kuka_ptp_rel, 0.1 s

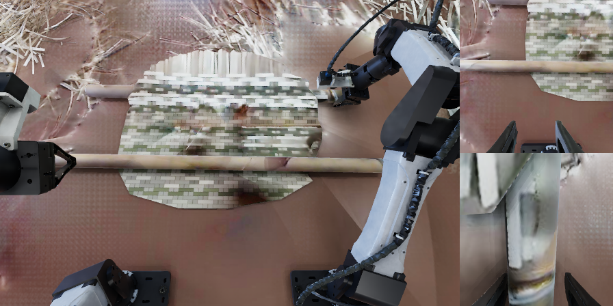R joints -17 148 131 -65 -18 -107, 519 -332 21, 21 26 -94, 98 -1 22, 60. L joints 22 56 69 -77 10 20, 197 278 243, 47 0 -88, 0 -100 0, 42. Camera 59 6 564, 43 -1 -90, -1 -100 1

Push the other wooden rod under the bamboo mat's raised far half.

R: PTP_REL {A1 0.06, A2 0.25, A3 0.60, A4 -0.62, A5 0.31, A6 -0.06}
R: GRIP(63.2)
L: GRIP(41.7)
